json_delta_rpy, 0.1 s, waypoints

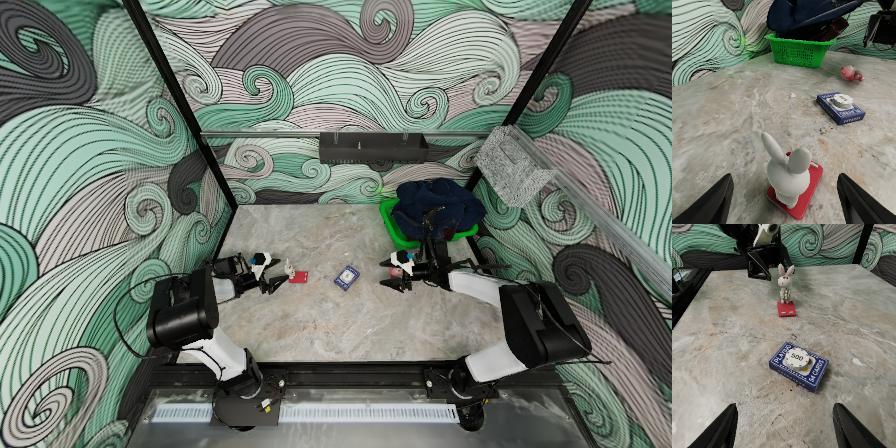R 297 -104 124, 13 94 -32, 99 -13 1, 67. L 331 258 86, 51 -83 -22, -85 -53 2, 74. Camera -58 59 799, 65 0 -76, 0 -100 0

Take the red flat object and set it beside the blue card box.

{"right": {"position": {"x": 0.3, "y": -0.4, "z": -0.3}, "rotation": {"roll": 0.3, "pitch": 0.4, "yaw": -0.4}, "grip": 0.71}, "left": {"position": {"x": -12.7, "y": 17.0, "z": 42.8}, "rotation": {"roll": 0.1, "pitch": -1.2, "yaw": -1.4}, "grip": 0.77}}
